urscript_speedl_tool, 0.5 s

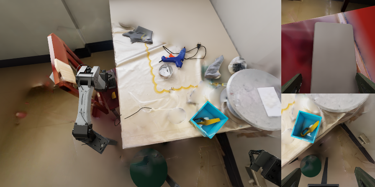R 417 492 -38, 23 88 41, 87 1 -50, 92. L -280 1042 544, -4 80 60, 98 -9 19, 91. Camera 801, 0 92 38, 100 0 0

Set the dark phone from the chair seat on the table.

speedl(in_tool([0.000, 0.000, 0.000, 0.00, 0.00, 0.00]), a=5) # right
rq_move(0) # right
speedl(in_tool([-0.010, -0.003, 0.015, -0.01, -0.01, 0.00]), a=5) # left
rq_move(2) # left
